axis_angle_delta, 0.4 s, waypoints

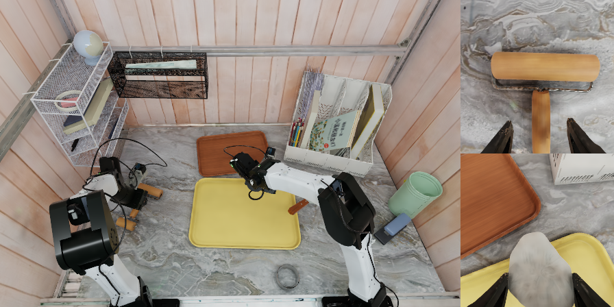R 411 -73 74, 57 -28 -77, -41 -91 3, 64. L 349 387 40, 32 -10 -94, -31 -95 -1, 56. Camera -120 62 880, 63 -1 -78, -1 -100 0

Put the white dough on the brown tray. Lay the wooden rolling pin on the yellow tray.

right position: 0.0 0.0 0.0; rotation: 0.94 -0.33 0.13 0.1; gripper: 2.3
left position: -0.1 -0.1 -1.7; rotation: -0.53 -0.84 -0.10 0.6; gripper: 5.7
